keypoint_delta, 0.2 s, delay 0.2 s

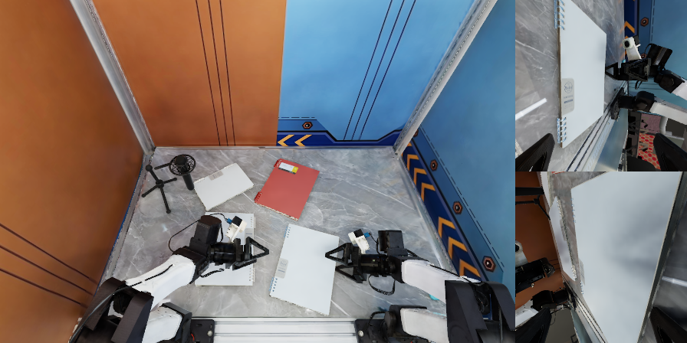R 246 840 304, -82 51 24, 49 86 -16, 94. L -1 778 302, 92 38 8, 39 -91 -10, 94. Camera 890, 0 77 63, 100 0 0

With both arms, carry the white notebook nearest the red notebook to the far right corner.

R489502500502502504504502506 L501498501499497498502498500
